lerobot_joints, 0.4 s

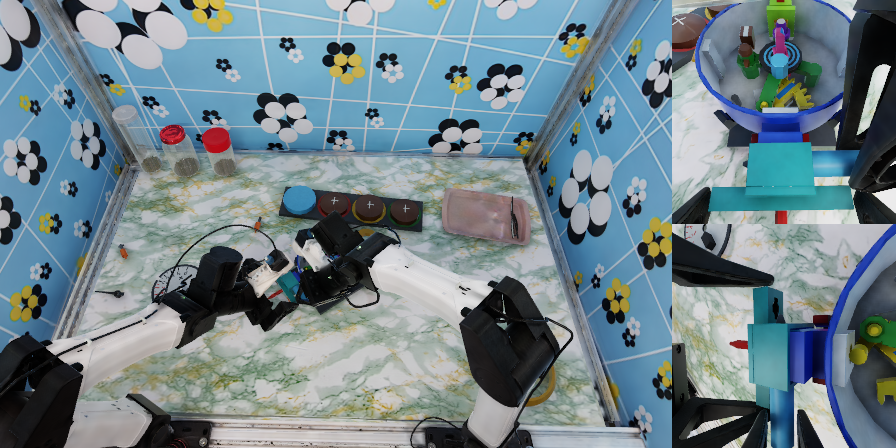R joints 44 103 74 -36 -25 19, 258 35 102, -1 57 -82, 50 -71 -50, 19. L joints -29 76 32 2 19 16, 278 87 89, 45 -62 -64, -81 -59 0, 91. Camera -93 -31 884, 56 1 -83, 2 -100 1
{"right_j1.pos": 43.7, "right_j2.pos": 102.6, "right_j3.pos": 74.0, "right_j4.pos": -35.8, "right_j5.pos": -24.8, "right_j6.pos": 18.5, "right_grip.pos": 20, "left_j1.pos": -29.4, "left_j2.pos": 76.0, "left_j3.pos": 32.3, "left_j4.pos": 2.5, "left_j5.pos": 18.5, "left_j6.pos": 16.3, "left_grip.pos": 98}

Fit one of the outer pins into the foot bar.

{"right_j1.pos": 39.1, "right_j2.pos": 93.6, "right_j3.pos": 73.3, "right_j4.pos": -43.8, "right_j5.pos": -26.1, "right_j6.pos": 12.5, "right_grip.pos": 19, "left_j1.pos": -23.2, "left_j2.pos": 62.2, "left_j3.pos": 33.1, "left_j4.pos": -11.7, "left_j5.pos": 20.5, "left_j6.pos": 18.4, "left_grip.pos": 84}
